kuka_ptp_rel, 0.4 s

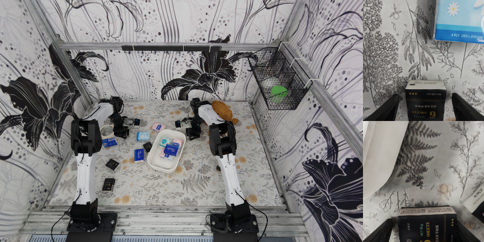R joints 15 147 127 -66 -15 -79, 477 -130 15, 0 28 -96, 100 7 2, 80. L joints -2 141 119 -67 9 82, 480 265 20, 3 -13 -99, -99 -10 -1, 73. Camera -142 -84 888, 63 1 -77, 1 -100 0

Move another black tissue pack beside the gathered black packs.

R: PTP_REL {A1 -0.04, A2 0.53, A3 0.35, A4 -0.32, A5 -0.09, A6 0.08}
R: GRIP(42.4)
L: PTP_REL {A1 0.00, A2 0.82, A3 0.82, A4 -0.51, A5 0.01, A6 0.10}
L: GRIP(26.1)
